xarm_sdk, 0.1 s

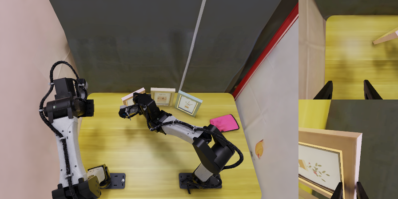R 375 81 176, 81 45 -39, 33 20 92, 20. L 258 279 272, 48 0 -88, 0 -100 1, 44. Camera -108 13 966, 51 0 -86, 0 -100 0
right.set_servo_cartesian([375.1, 81.1, 176.1, 112.7, 0.6, 119.2])
right.set_gripper_position(176)
left.set_servo_cartesian([257.7, 279.2, 272.3, 179.6, -28.6, 0.3])
left.set_gripper_position(397)

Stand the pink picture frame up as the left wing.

right.set_servo_cartesian([371.3, 77.3, 155.8, 113.7, 0.8, 119.6])
right.set_gripper_position(0)
left.set_servo_cartesian([257.7, 278.9, 272.1, 179.6, -28.6, 0.3])
left.set_gripper_position(401)
